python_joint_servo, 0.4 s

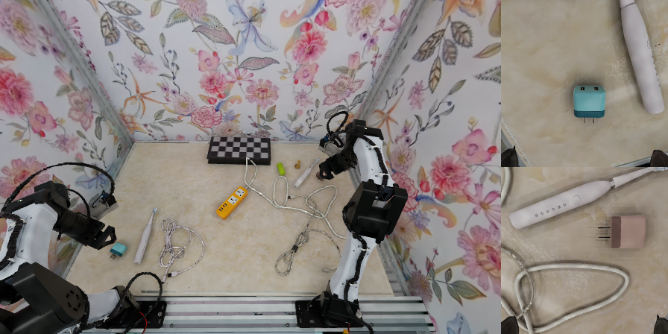R joints -14 125 121 -75 -10 -43, 459 -385 138, 22 13 -97, 50 -87 0, 91. L joints 35 78 64 -72 7 56, 202 420 130, 13 -5 -99, -37 -93 0, 90. Camera -57 -57 796, 63 -1 -77, 0 -100 1
right.servo_j([-0.239, 2.177, 2.109, -1.313, -0.179, -0.746])
right.gripper.move(0.091)
left.servo_j([0.604, 1.355, 1.115, -1.262, 0.115, 0.977])
left.gripper.move(0.090)

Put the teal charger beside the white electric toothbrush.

right.gripper.move(0.092)
left.servo_j([0.607, 1.336, 1.138, -1.315, 0.115, 0.979])
left.gripper.move(0.091)
